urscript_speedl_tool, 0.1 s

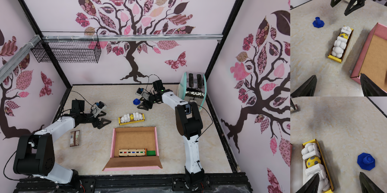R -31 773 605, -78 61 16, 22 3 98, 67. L -237 761 482, 72 57 39, 55 -12 -83, 74. Camera 879, 0 76 65, 100 0 0

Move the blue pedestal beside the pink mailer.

speedl(in_tool([0.064, 0.065, 0.023, -0.54, -0.03, 0.42]), a=5) # right
rq_move(70) # right
speedl(in_tool([-0.043, -0.031, -0.105, 0.43, -0.19, -0.46]), a=5) # left
rq_move(53) # left
